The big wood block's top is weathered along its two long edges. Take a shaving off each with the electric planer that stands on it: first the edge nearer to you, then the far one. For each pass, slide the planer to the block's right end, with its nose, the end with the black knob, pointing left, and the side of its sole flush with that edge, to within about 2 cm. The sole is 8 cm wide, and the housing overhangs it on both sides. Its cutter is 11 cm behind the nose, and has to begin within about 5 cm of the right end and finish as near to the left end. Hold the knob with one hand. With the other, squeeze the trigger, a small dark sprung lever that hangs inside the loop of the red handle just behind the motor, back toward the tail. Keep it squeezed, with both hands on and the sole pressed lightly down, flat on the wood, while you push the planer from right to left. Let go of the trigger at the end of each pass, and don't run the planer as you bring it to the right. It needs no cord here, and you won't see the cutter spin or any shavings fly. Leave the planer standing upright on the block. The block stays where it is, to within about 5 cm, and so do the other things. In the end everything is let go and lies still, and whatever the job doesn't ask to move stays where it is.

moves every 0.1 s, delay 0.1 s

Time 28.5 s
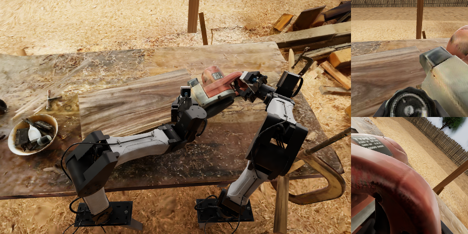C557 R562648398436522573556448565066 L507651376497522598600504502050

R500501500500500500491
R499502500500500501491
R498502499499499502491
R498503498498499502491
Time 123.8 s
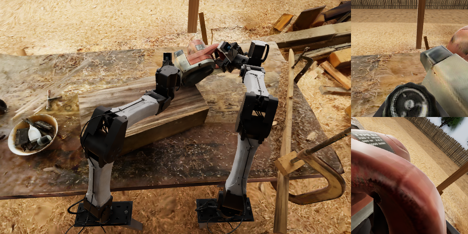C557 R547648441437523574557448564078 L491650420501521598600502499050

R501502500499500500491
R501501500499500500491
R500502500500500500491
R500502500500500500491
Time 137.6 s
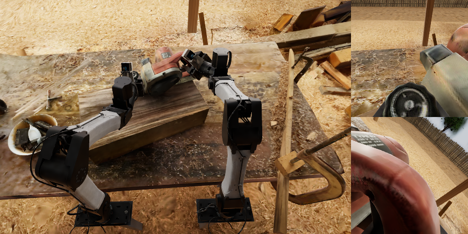C557 R509647428435522572555447565058 L453650406500522597600502499050

R446523483492490501500 L438512501497481507490
R446523483492490501500 L438512500497482507490
R446523483492490501500 L438512501497482507490
R446523483492490501500 L438512500497482507490
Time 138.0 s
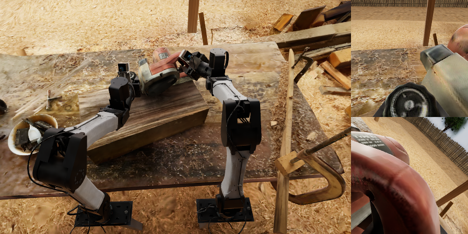C557 R506647427434522572554448566058 L450650405500522597600502500050

R447524483492491501500 L439512500497481506490
R448524482492491501500 L439512500497481506490
R448524482492491501500 L439512500497481506490
R448524483491491500500 L439512500497481506490
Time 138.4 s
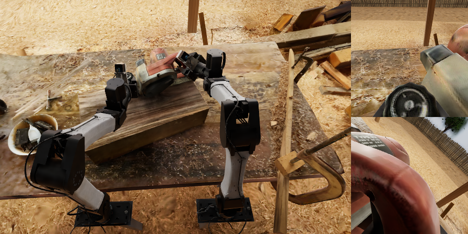C557 R503647426434522572554448566058 L447650405500522598600502500050

R448524483491491500500 L439512500497481506490
R448524483492491500500 L439512500497481506490
R448524483492491500500 L439512500496481506490
R448525482492491500500 L439512499496482506490
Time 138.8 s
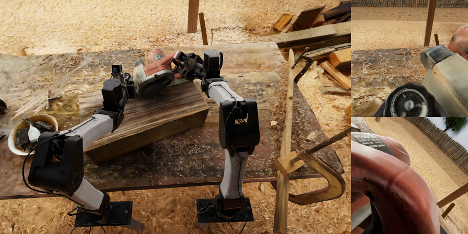C557 R501647425434522572554448566058 L445650404500522598600502500050

R448525482492491500500 L440512499496482506490
R448525482492491500500 L440512498497481506490
R449525482492491500500 L440512498497481506490
R449525482492491500500 L440512498497481506490
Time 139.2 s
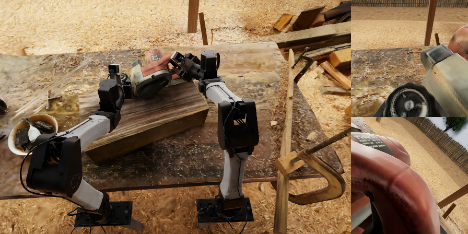C557 R498647424434523571554448566058 L442650403500522598600502500050

R449525482492492500500 L440511498497481506490
R449525482492492500500 L440511498497481506490
R449526482492492500500 L440511498497481506490
R449526482492492500500 L440511498497481506490
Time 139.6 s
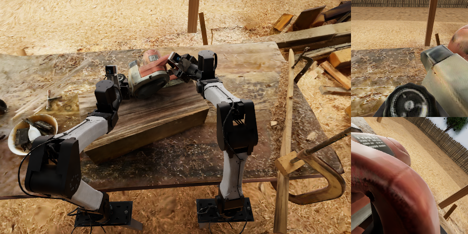C557 R496647423433523571553448567058 L440650402500522598600502500050

R449526481492492500500 L439511498497481506490
R449527481492492500500 L439511498497481506490
R449527481492492500500 L440511497497481506490
R462522487494496499500 L454509499498485504490
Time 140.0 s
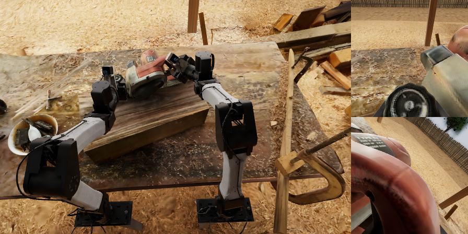C557 R493647422433523571553448567058 L437650402500522598600502499050

R473519491495499499500 L466507500498489503490
R481516494496501499500 L474506501499491502490
R481516495496501499500 L475506501499491502490
R486513497496503498500 L480505501500493501490
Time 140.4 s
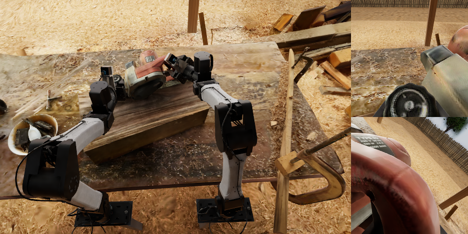C557 R492647422433522571554448567058 L436650401501522598600502499050

R490512499497504498500 L484505501500495501490
R493510500497505498500 L488505501500496501490
R495509501498506498500 L490504501500497500490
R497508503498507498500 L493503501500498500490
R500507504498508498500 L495503501500499499490
R502506505499508498500 L497502502501500499490
R505505506499509498500 L498501502
R505505506499509498500 L498502502
R504504506499509498500 L498502502
R504505506499509498500 L498502502
R504505506499509498500 L498502502
R504505506499509498500 L498502502
R504505506499509498500 L498501502
R504505506499509498500 L498502502
R504505506499509498500 L498502502
R504505506499509498500 L498501502
R504505506499509498500 L498502502
R504505506499509498500 L498501502
R504505506499509498500 L498501502
R504505506499509498500 L498502502
R504505506499509498500 L498502502
R494508502498505498500 L488504501500496500490
R484512498497501499500 L478506501498491502490
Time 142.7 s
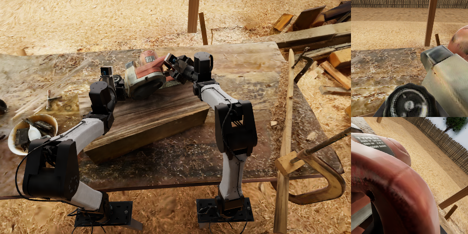C557 R492647422433522571554448566058 L436650401501521598600502499050

R474515495496498499500 L469508500497487504490
R464519491494494499500 L462510499496484505490
R462522490493493499500 L460511499496483505490
R461526488492493499500 L458511498496482505490
R458525487492492499500 L455511498496481505490
R456524486493491499500 L452511498496480506490
R454524486493491499500 L450511498496479506490
R451524485493491499500 L448511497496479506490
R449524484493491499500 L445511496496479506490
R447524483493491499500 L443511495496479505490
R445524482493491499500 L441511494496479505490
R444524482493491499500 L440511494496480505490
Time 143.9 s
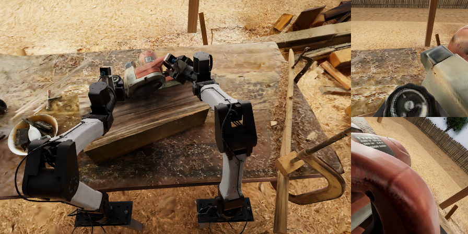C557 R491647421433523571553448567058 L435650401501521598600502499050

R445525482493491499500 L440511495496480505490
R445525482493491499500 L441511495496480505490
R446526481493492499500 L442510495496480505490
R447526481493492499500 L442510495496480505490
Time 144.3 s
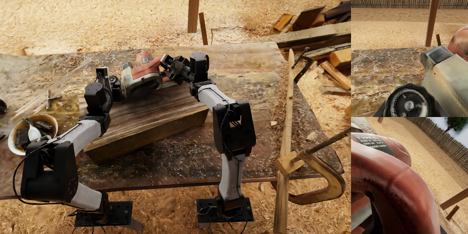C557 R488647420433523571553448567057 L432650400501521598600501499050

R446526481493492499500 L441510495496480505490
R447526481493492499500 L441510494496480505490
R447526481493492499500 L442510494496480505490
R447526481493492499500 L442510494496480505490
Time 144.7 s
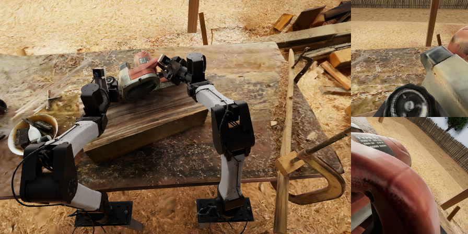C557 R485647420433524571553449567057 L429650399501521598600501499050

R448526481493492499500 L442510494496480505490
R448527481493492499500 L442510494496480505490
R448527481494492499500 L442510494496480505490
R448527481494492499500 L442510494496480505490
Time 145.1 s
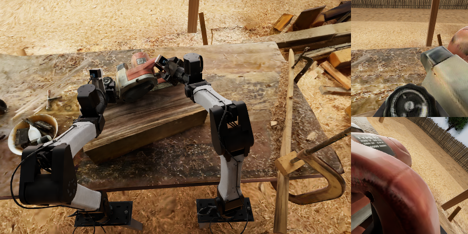C557 R483647419433524570553449568057 L427650398501521598600501499050

R448527480494492499500 L442510494496480505490
R448527480494492499500 L442510493496480505490
R448527480494492499500 L442510493496480505490
R448527480494492499500 L442510493496480505490
